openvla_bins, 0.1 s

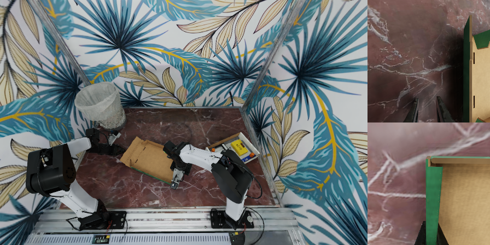R -14 282 764, -1 65 76, -93 -29 23, 9. L -388 175 844, 50 26 82, 85 -1 -52, 21. Camera 798, 1 -62 -78

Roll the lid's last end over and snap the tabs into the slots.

128 128 128 128 128 128 0 132 128 127 129 127 128 58
